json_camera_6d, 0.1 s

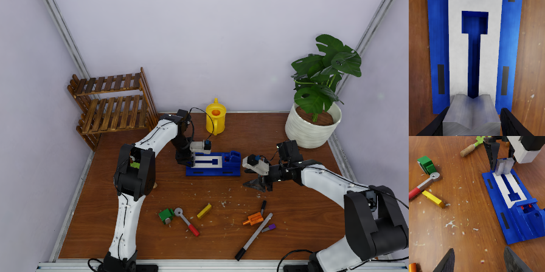R 158 157 855, -79 24 56, 20 -76 61, 56. L -57 102 989, 31 62 72, 0 76 -65, 56. Camera 882, -1 -63 -78
{"right": {"position": [0.158, 0.157, 0.855], "rotation": [-0.575, -0.597, -0.559, 0.196, -0.764, 0.615], "gripper": 0.056}, "left": {"position": [-0.057, 0.102, 0.989], "rotation": [0.951, -0.200, -0.238, -0.004, 0.758, -0.652], "gripper": 0.056}}

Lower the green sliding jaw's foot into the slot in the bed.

{"right": {"position": [0.119, 0.173, 0.854], "rotation": [-0.599, -0.543, -0.589, 0.091, -0.777, 0.623], "gripper": 0.056}, "left": {"position": [-0.054, 0.094, 0.984], "rotation": [0.946, -0.204, -0.251, -0.004, 0.769, -0.639], "gripper": 0.056}}
